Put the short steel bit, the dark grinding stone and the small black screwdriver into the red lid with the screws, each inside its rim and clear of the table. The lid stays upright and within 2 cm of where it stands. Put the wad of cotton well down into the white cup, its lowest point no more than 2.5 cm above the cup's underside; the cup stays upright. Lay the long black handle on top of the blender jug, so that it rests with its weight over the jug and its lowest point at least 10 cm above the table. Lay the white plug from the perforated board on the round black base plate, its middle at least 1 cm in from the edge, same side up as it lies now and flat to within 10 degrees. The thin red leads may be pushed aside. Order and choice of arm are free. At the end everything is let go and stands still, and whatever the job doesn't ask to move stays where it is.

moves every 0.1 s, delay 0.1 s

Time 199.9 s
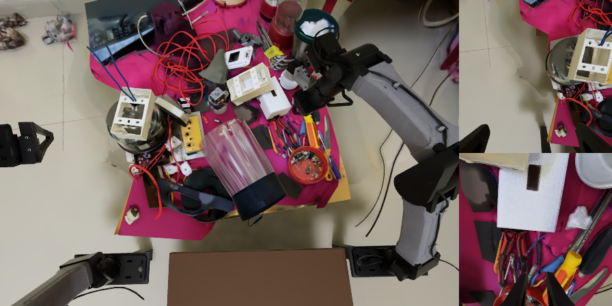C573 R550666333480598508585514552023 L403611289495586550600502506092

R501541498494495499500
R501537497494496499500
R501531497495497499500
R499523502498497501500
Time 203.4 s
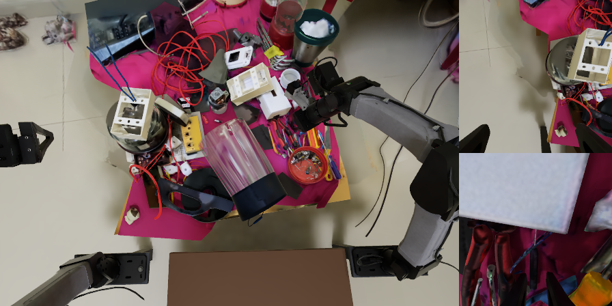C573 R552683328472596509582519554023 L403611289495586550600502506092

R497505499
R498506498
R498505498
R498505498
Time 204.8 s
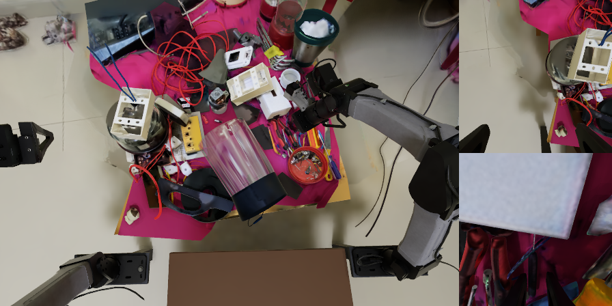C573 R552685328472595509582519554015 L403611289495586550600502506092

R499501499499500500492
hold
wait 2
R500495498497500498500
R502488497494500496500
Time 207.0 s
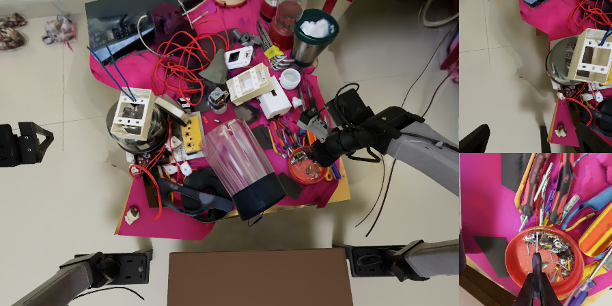C573 R557669293472596503575520563008 L403611289495586550600502506092

R495511485506494503500
R496522492503496502500
R495518498504497502500
R496516501504497502500
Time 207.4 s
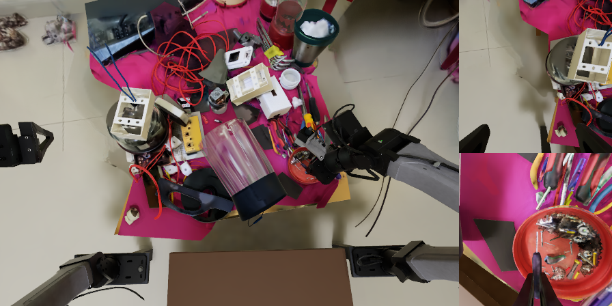C573 R557676287472596501573520566008 L403611289495586550600502506092

R496512502504498502500
R496509502503498501500
R497507502503498501500
R498505501503498501500
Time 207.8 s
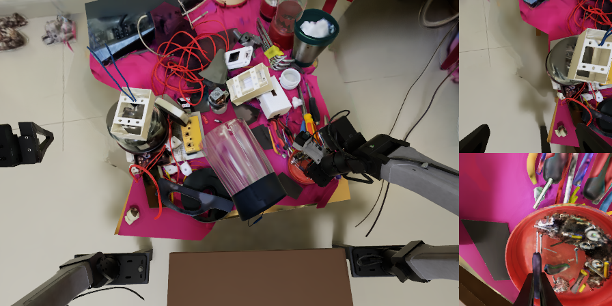C573 R557680287471596502572520566008 L403611289495586550600502506092

R499503500502498501500
R498500500502498501500
R498498501502498501500
R498498500502498501500
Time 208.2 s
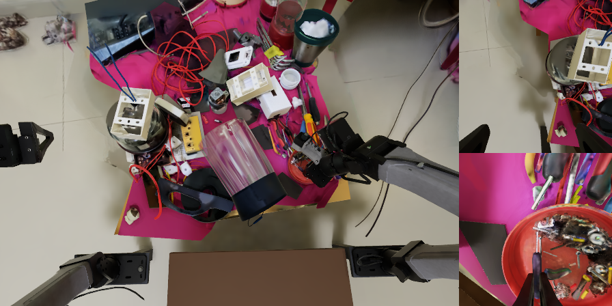C573 R557682287471596502572520566008 L403611289495586550600502506092

R498498500502498501500
R499498500502498501500
R499498500
R499498499
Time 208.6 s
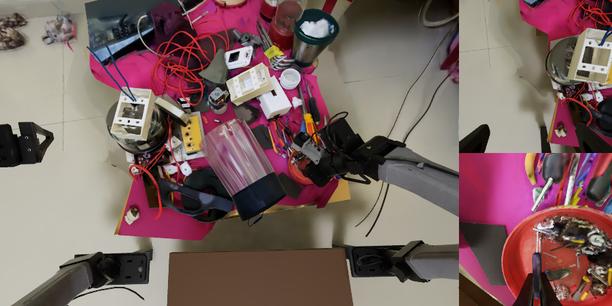C573 R557682287471596502572520566008 L403611289495586550600502506092

R499497500
R499497500
R499497501
R500497501
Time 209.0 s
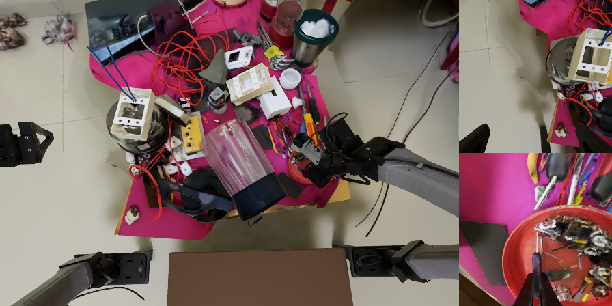C573 R557682287471596502571520567008 L403611289495586550600502506092

R500497501
R500497500501500500508
R500497500501500500508
R500497501501500500506
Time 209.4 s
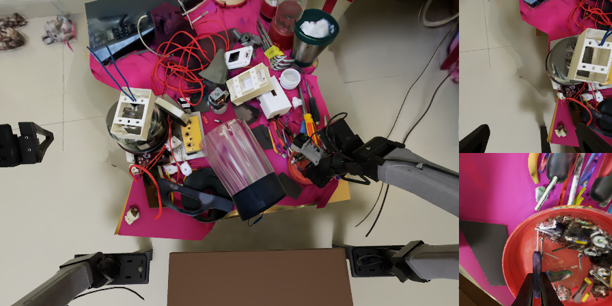C573 R557682287471596502571520568012 L403611289495586550600502506092

R500497501
hold
hold
R499479503502500501500
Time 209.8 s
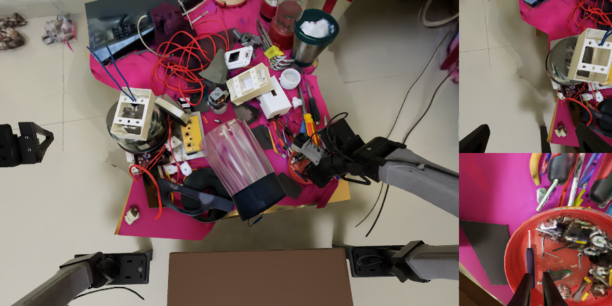C573 R556681287470595503571520568014 L403611289495586550600502506092

R497458506504500502500
R497460510503502501500
R498473513500504499500
R502491517495515498505
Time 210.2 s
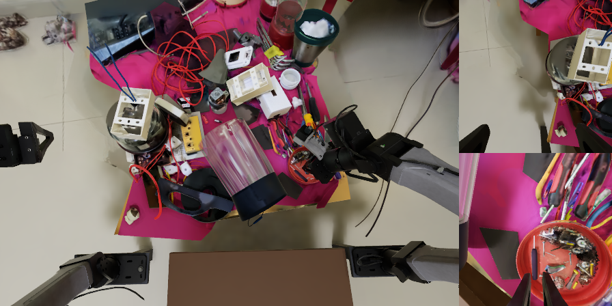C573 R553670292465593510570518569014 L403611289495586550600502506092

R506499523493527497505
R506503536491541498508
R509505548490550498506
R512507554489557498509
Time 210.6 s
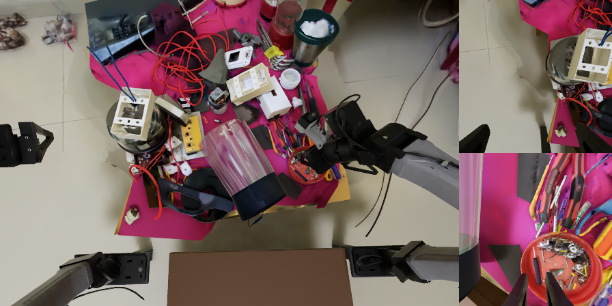C573 R552667299466593514584524548024 L403611289495586550600502506092

R515508554489560497507
R516508551488561497509
R516509550488561496506
R517510550488562496509
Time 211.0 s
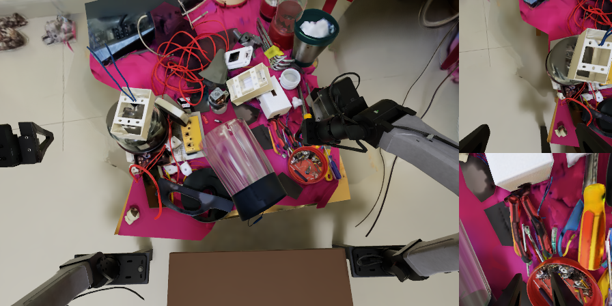C573 R552666316473594523596528497035 L403611289495586550600502506092

R518511549488562496507
R520513542489557496507
R522514535489551495500
R523516529489548495506
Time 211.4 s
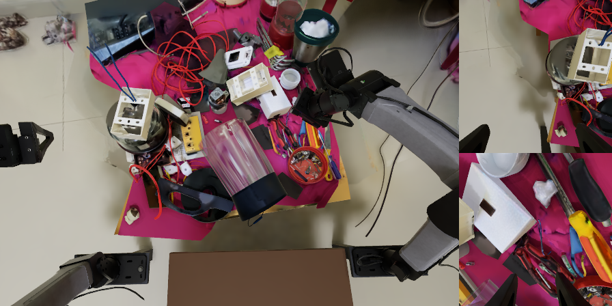C573 R551664331482594528581530450044 L403611289495586550600502506092

R522517528489547494505
R522519523490542495505
R521521519491538495500
R522523512491528494500
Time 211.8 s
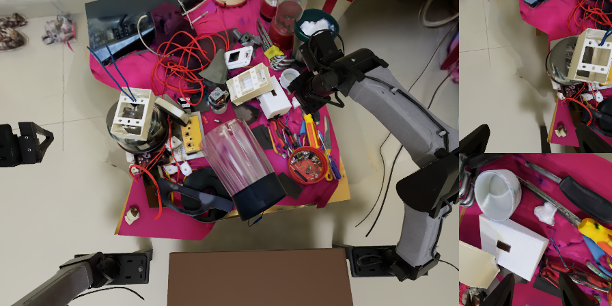C573 R550663341488595528556530423050 L403611289495586550600502506092

R521522512493520494500
R521526514495514493500
R520529518496510493500
R519533520497508493500
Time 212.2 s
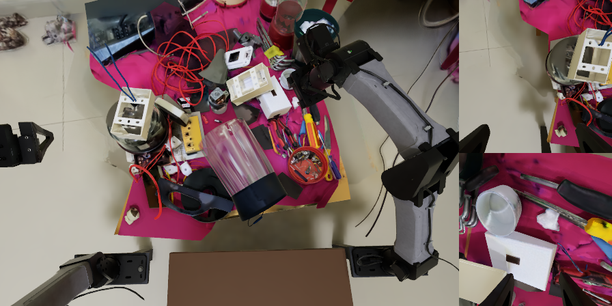C573 R550665346490595529546530417050 L403611289495586550600502506092

R519536518497507493500
R521537507495506492500
R521535501494506492500
R520530500494505492500
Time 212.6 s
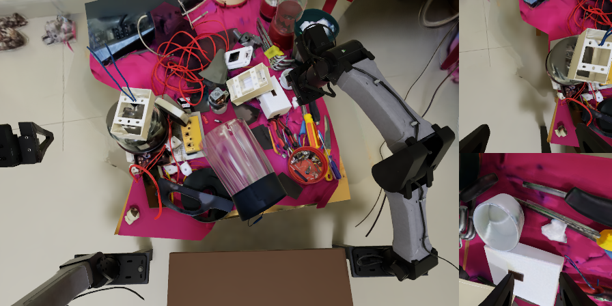C573 R551669349491596528545529416050 L403611289495586550600502506092

R520528500495505492500
R519526501495505493500
R519526501495505493500
R519526501496505493500
R519526501495505493500
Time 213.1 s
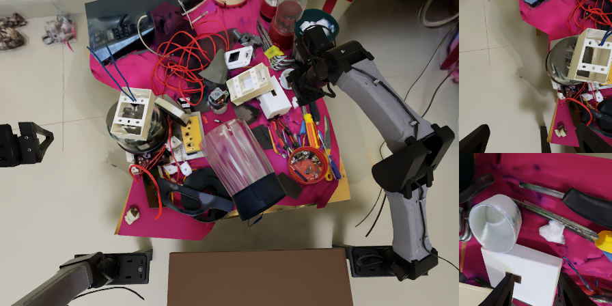C573 R552670349492596527545528415050 L403611289495586550600502506092

R516524500496505493500
R511516500497504495500
R504504500500502498500
R501496500
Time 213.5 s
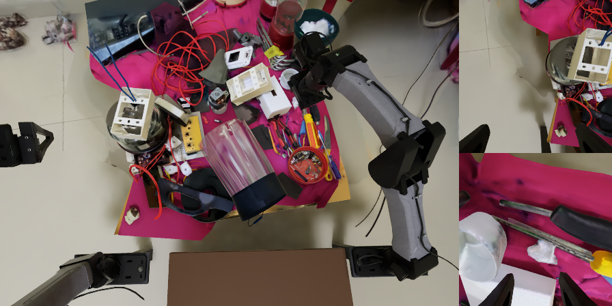C573 R556677349498597524543522413050 L403611289495586550600502506092

R500496499
R499495499
R499495500
R498493501
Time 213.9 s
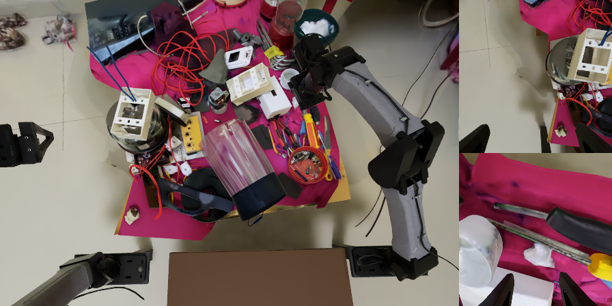C573 R557678348499597523543521412050 L403611289495586550600502506092

R498492501
R498493501
R498491502
R498491502
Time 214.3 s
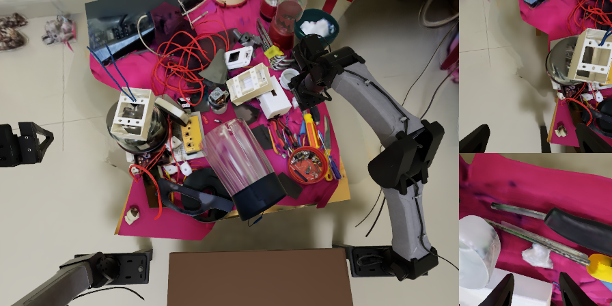C573 R557679348500597522543520412050 L403611289495586550600502506092

R498491501
R499491502501499499500
R499491503500498497500
R498496505500497496500
R501511502497497494500
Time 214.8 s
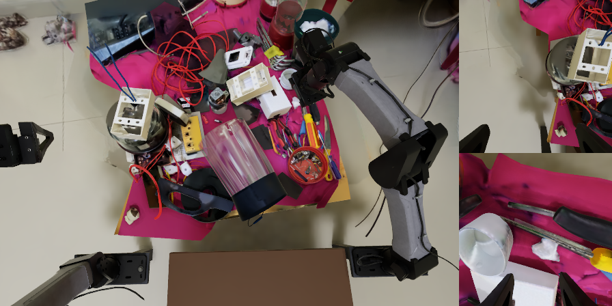C573 R555668352496595531542530414050 L403611289495586550600502506092

R505538494491497492500
R505551492488497491500
R505552490488497492500
R504548490490497493500
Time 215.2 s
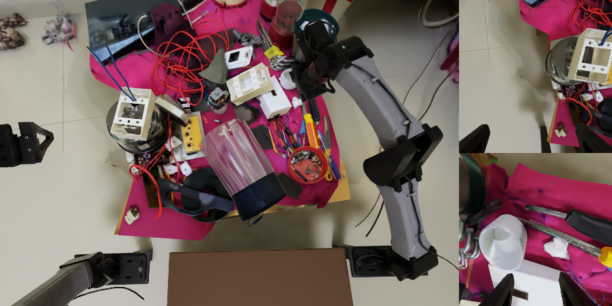C573 R555671353499596529542527414050 L403611289495586550600502506092

R505544489491497494500
R505543490491497494500
R502532496495497496500
R500524500497497497500
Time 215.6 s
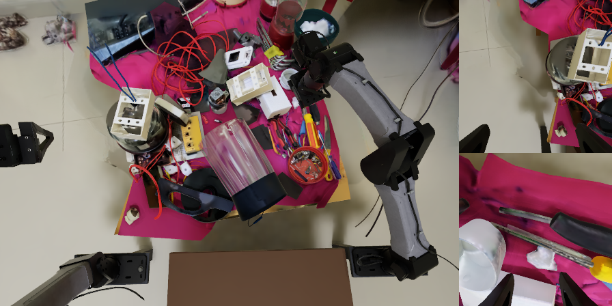C573 R557678350502597523544519412050 L403611289495586550600502506092

R500524499497497497500
R500524499497497497500
R501524499497497497500
R501524498497497497500
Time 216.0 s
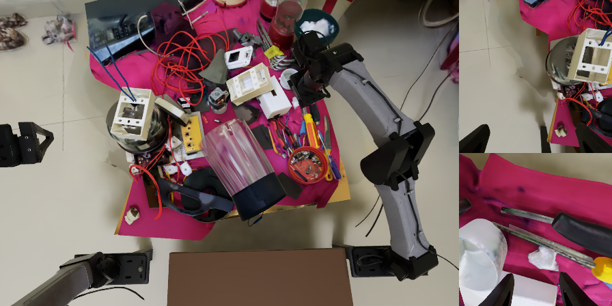C573 R557678350502597523544520413050 L403611289495586550600502506092

R501523498496498497500
R500519498497499498500
R500512499
R499502500
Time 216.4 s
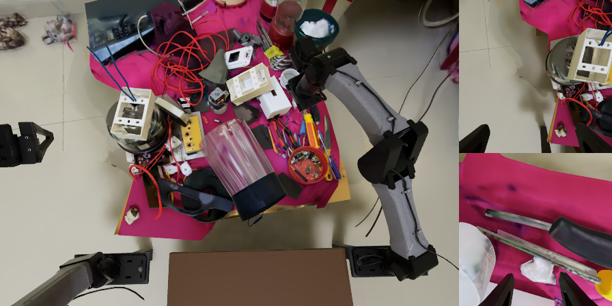C573 R557684350504598520546516413050 L403611289495586550600502506092

R499498501
R499498500
R499498500
R499498500
R499498500
R499498500
R499498500
R499498500
R499498500
R498496502
R498494503500500502500
R498496503500500502495
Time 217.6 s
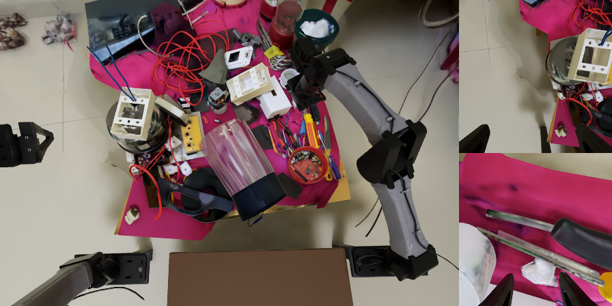C573 R556682352502597524546520413050 L403611289495586550600502506092

R501505496496500501495
R503510492494500500500
R503510492494500500500
R504497488494500501500
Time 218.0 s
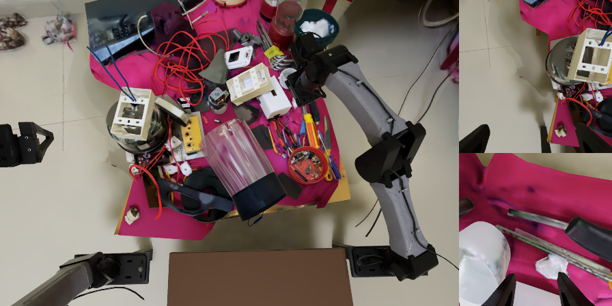C573 R556681353502597525546521414046 L403611289495586550600502506092

R505485485495500502500
R505485482494500502500
R505485481493500502500
R504482482494501502500
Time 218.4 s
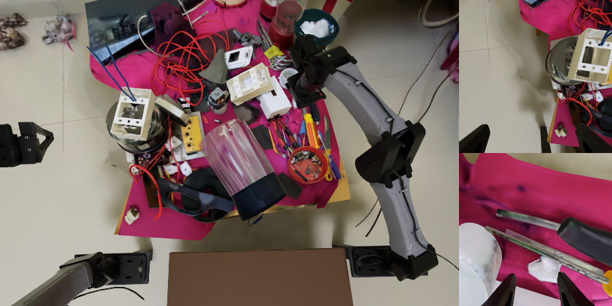C573 R557683351504598521546517413046 L403611289495586550600502506092

R503481483495501503500
R502481487496501504500
R501481490498501504500
R501497490495501503488
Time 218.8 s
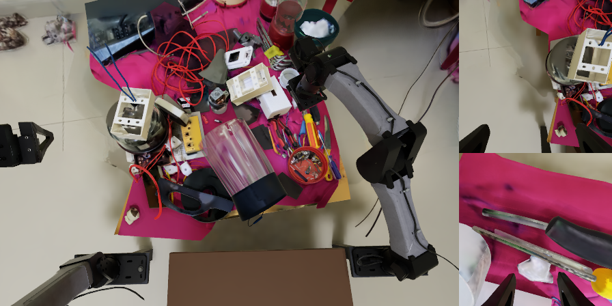C573 R558683349504598519546515413046 L403611289495586550600502506092

R502513487492501501488
R501512489493501502494
R501511489493501502500
R501511489493501502500
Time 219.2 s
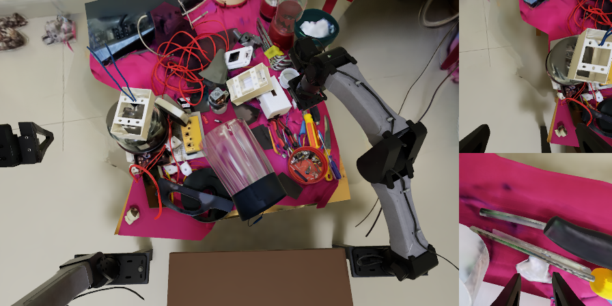C573 R558683349504598518546514413035 L403611289495586550600502506092

R501510489493501502500
R501510489493501502500
R501510489493501501500
R502510490494501501500
R502509491495501500500
R502506493496501500500
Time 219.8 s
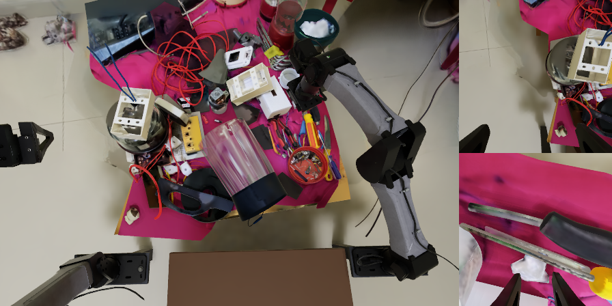C573 R557686347503599514547511412035 L403611289495586550600502506092

R501501497
R501500498
hold
hold
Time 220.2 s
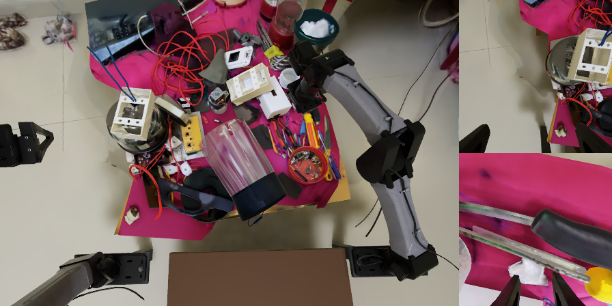C573 R557686346503599513546510412035 L403611289495586550600502506092

hold
hold
hold
R501495499
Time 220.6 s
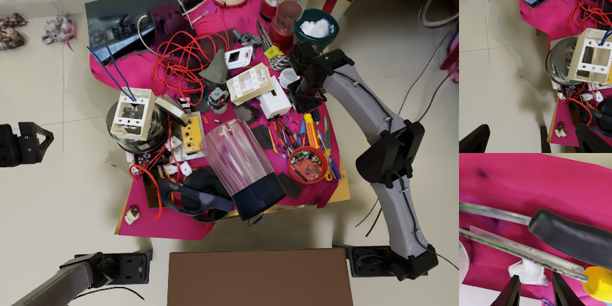C573 R557686345503599512546509412035 L403611289495586550600502506092

R501491496499502501500
R500486495499504502500
R499481494499507504500
R498475496501509505500
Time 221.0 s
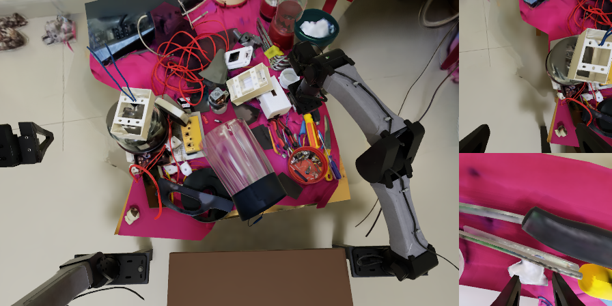C573 R558686344503600509543507410035 L403611289495586550600502506092

R498471498502510507500
R498471499503509506500
R499471500503509506500
R501487500501506503500
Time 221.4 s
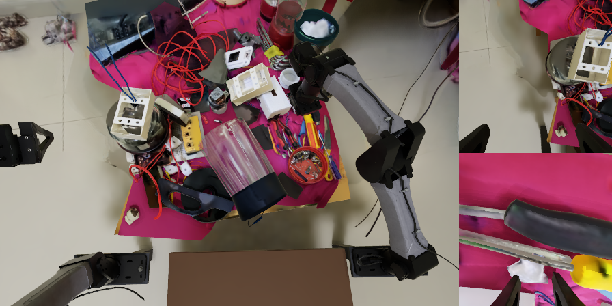C573 R557686342501600506535505407035 L403611289495586550600502506092

R502502499500504501500
R501481503504502503500
R500459506509501505500
R500457509510500504507
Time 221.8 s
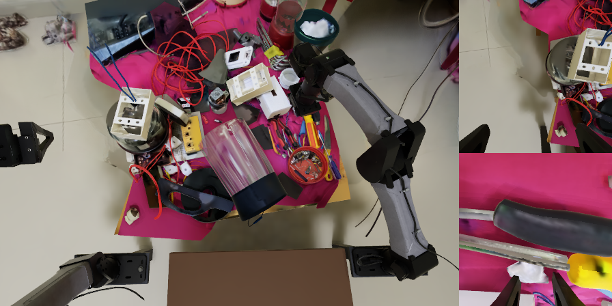C573 R557686341501600505533504406035 L403611289495586550600502506092

R499456513512499503507
R499472516510498501514
R499487516508497499511
R501493512506497498506
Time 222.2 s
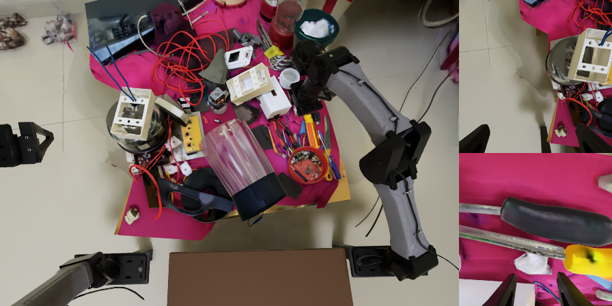C573 R556681343498600509533509406050 L403611289495586550600502506092

R505506504502497496500
R506509501500497495500
R506505502501497496500
R505502504502497496500
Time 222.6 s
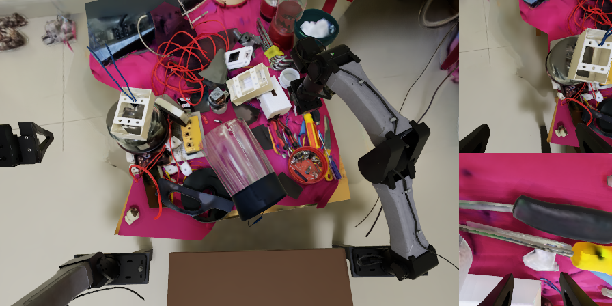C573 R556683343499600508533508406051 L403611289495586550600502506092

R504497505503497497500
R504497505503497497500
R504496505503497497500
R504496505503498497500
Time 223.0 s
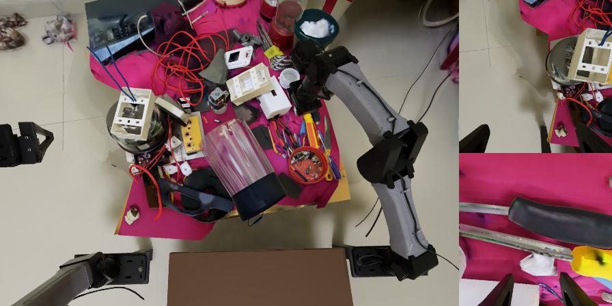C573 R557683343500600508534508406051 L403611289495586550600502506092

R503496504503498498500
R501497503
R500498502
R499498501
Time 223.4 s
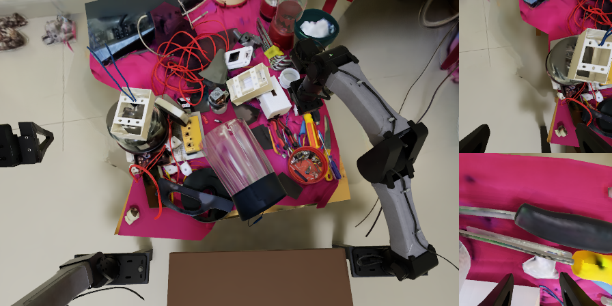C573 R558683344502600510536508407051 L403611289495586550600502506092

R499498501
R499498501
R499498501
R499498501
R498497501
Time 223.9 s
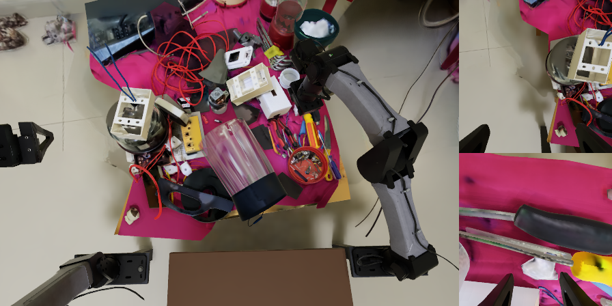C573 R558683343502600509536508407051 L403611289495586550600502506092

R498496502
R498496503
R498495503
R498496502
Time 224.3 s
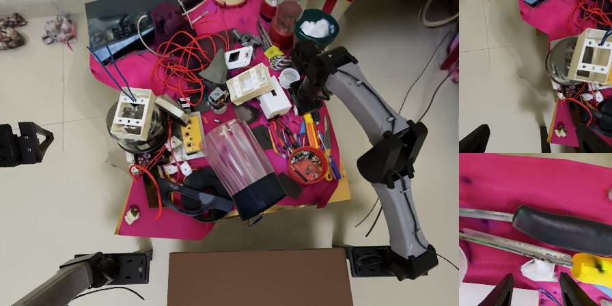C573 R558684343502600509536508407051 L403611289495586550600502506092

R499496501
R499496501
R499496501
R499495501
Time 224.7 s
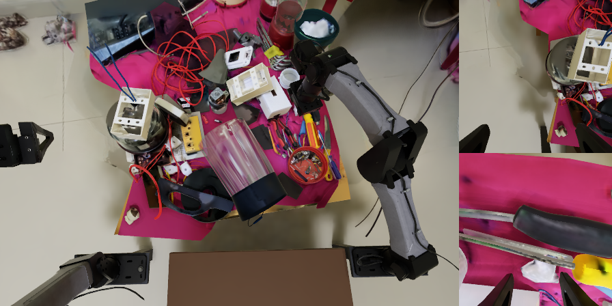C573 R558684343502600509536508407051 L403611289495586550600502506092

R499494501
R498492502500498503500
R497490502499495505500
R497492502498493505496
R500501497495493504500
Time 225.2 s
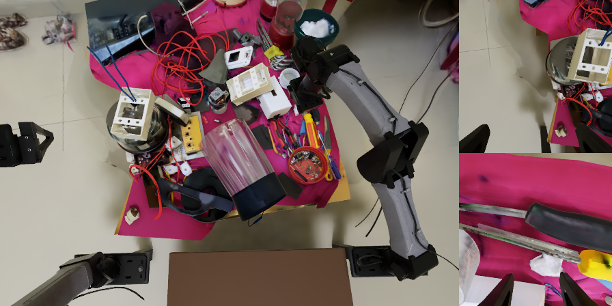C573 R556679346498599515538514409050 L403611289495586550600502506092

R504514492492495502500
R505525488490497500500
R505530486489498499500
R504533484488498499500
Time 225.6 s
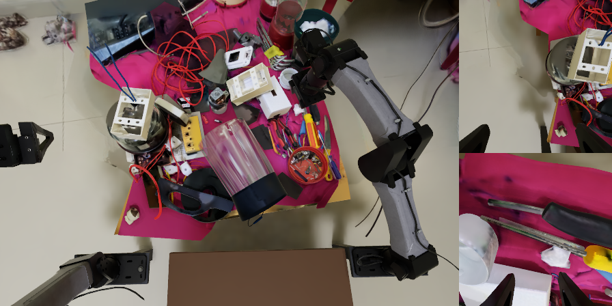C573 R556678347497599514541514410048 L403611289495586550600502506092

R503529487490499499500
R503526489491499500500
R502524490492499500500
R502523491492499500500
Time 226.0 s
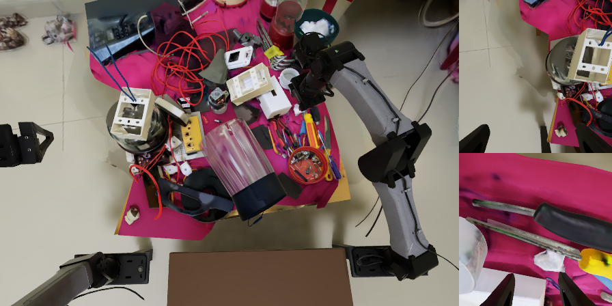C573 R557680345498599511542511410048 L403611289495586550600502506092

R501520493493500500500
R501519494494500501500
R502519494494500500500
R503517493494500500500
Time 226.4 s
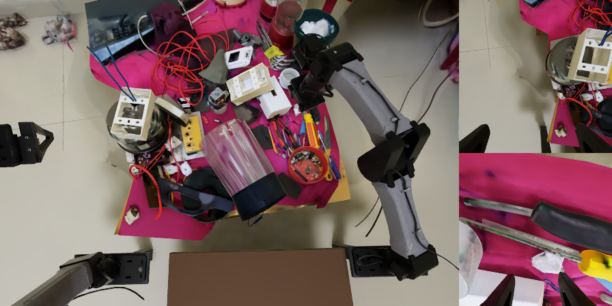C573 R557682345496599510542511410048 L403611289495586550600502506092

R502515494495500499500
R501509495497500499500
R501504496
R501499497
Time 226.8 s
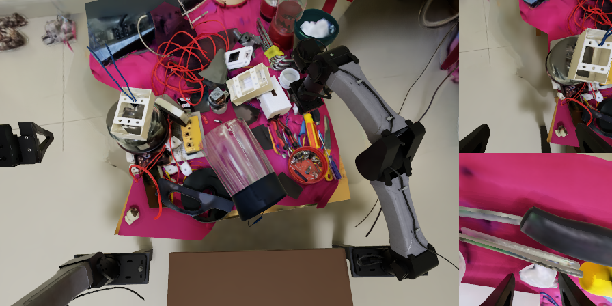C573 R557686344497600506542506409048 L403611289495586550600502506092

R500497499
R500497499
R500497499
R500497499
R499497499
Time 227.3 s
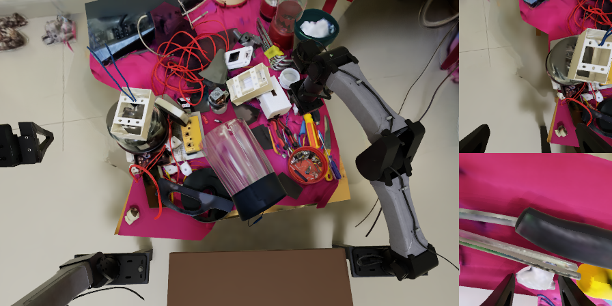C573 R558686343497600505542506409048 L403611289495586550600502506092

R499497500
R499497501
R499497501
R499497501
